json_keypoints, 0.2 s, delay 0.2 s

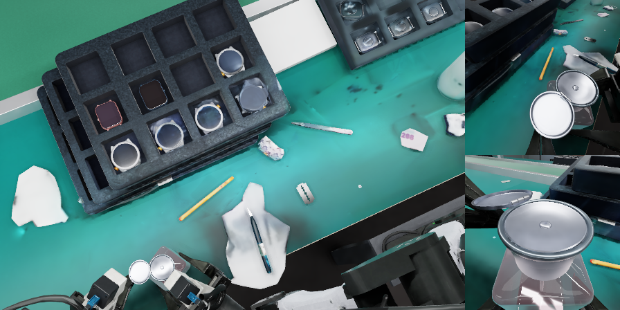R 149 172 45, 84 46 -29, 49 -87 3, 60. L 165 235 97, 47 -74 -48, -84 -54 1, 0. Camera 100 77 851, 25 -11 -96, -41 -91 0
{"right": {"points": [48.4, 116.3, 79.7, 129.5, 206.4, 43.7, 168.7, 136.6, 46.0]}, "left": {"points": [109.0, 324.1, 154.3, 157.0, 229.5, 97.3, 173.8, 240.3, 97.1]}}

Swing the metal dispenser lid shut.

{"right": {"points": [48.4, 116.3, 79.7, 130.6, 204.5, 43.8, 167.6, 138.6, 46.0]}, "left": {"points": [117.9, 328.2, 188.6, 157.7, 230.7, 130.3, 175.4, 239.9, 130.4]}}
